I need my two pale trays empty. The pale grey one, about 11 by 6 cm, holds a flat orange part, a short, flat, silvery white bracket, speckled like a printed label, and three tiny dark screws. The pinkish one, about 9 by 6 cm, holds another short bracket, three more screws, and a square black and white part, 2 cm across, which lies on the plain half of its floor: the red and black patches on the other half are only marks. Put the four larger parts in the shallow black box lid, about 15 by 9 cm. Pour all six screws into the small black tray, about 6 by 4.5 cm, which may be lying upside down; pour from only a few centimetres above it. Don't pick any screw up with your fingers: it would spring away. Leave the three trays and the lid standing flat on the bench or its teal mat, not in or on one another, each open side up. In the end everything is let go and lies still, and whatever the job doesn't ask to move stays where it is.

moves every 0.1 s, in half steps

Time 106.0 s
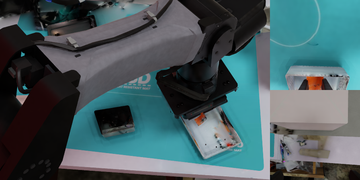C562 R589600318500589546600503495092 L504675330500600499590500543019

L509366523524494472490
L503346532532490467490
L478372544532476467490
L457408555530464469490
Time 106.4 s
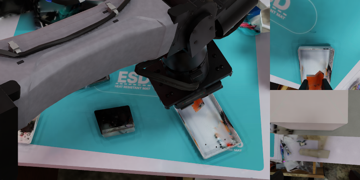C562 R589600318500589546600503495092 L502661330509599507588488545019

L439444569528454472490
L434456576528448472490
L465452568528460472490
L470444571532460471490
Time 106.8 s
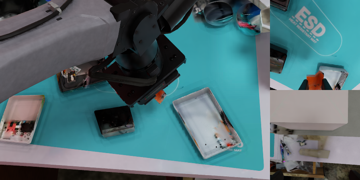C562 R589600318500589546600503495092 L488662335509599513577484562019

L468440573536458468490
L471442565532464471490
L460442573532460473490
L459442577534458471490
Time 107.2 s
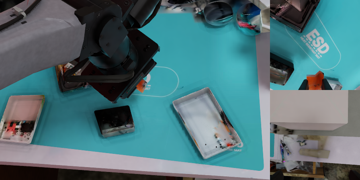C562 R589600318500589546600503495092 L479662339512597521564476573019

L467444567530464473490
L459442569533462475490
L456440575536458472490
L465442566533464475490
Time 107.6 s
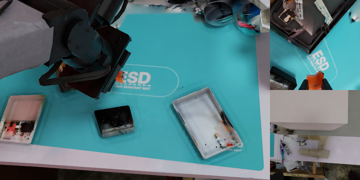C562 R589600318500589546600503495092 L470663343512595528549470582019

L456444571533462475490
L456446575535462475490
L469448563531470479490
L478462556526476482490
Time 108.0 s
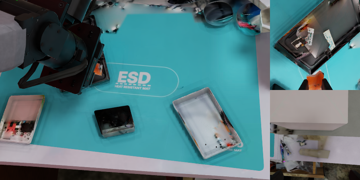C562 R589600318500589546600503495092 L461664348510594534535465587019

L491472550524484482490
L496476543522488483490
L498484539518492485490
L509484537516498486490
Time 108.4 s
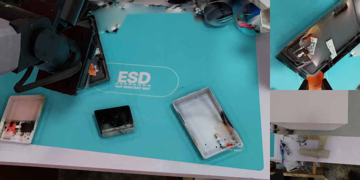C562 R589600318500589546600503495092 L459666349510593535531463588019

L513488534514500486490
L513494531512500486490
L514498528510502486490
L514494528508502487490
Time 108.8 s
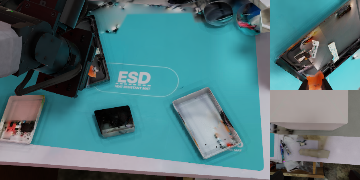C562 R589600318500589546600503495092 L458669349510593535530463588019

L516492528510504486490
L516492528510504486490
L516494528510504486490
L516492528510504486490
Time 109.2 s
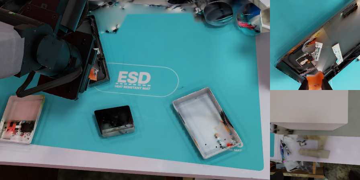C562 R589600318500589546600503495092 L458671348511593534531465588019

L516486530510502486490
L516480530512502486490
L517478532512502488490
L516478530512502488490
L516478530512502488490
L516478530512502488490
L516478530512502488490
L516478530512502488490
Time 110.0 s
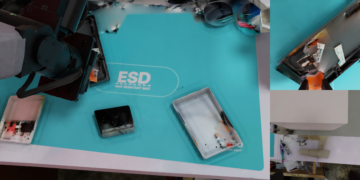C562 R589600318500589546600503495092 L458672348511594534531465588019

L516478530512502488490
L514480528510502488490
L511482523509502491490
L509484517507500495490
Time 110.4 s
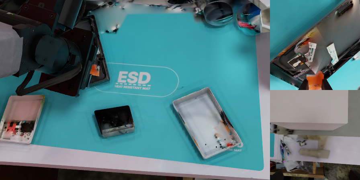C562 R589600318500589546600503495092 L459671351515592536530461587019

L508486513505500495490
L508488511
L507488509
L505488509
L505488509
L505488509
L505488509
L505488509
L505488509
L505488509
L505488509
L503490508
L503490508
L503498506500500500490
L500508502
L500512502496500503490
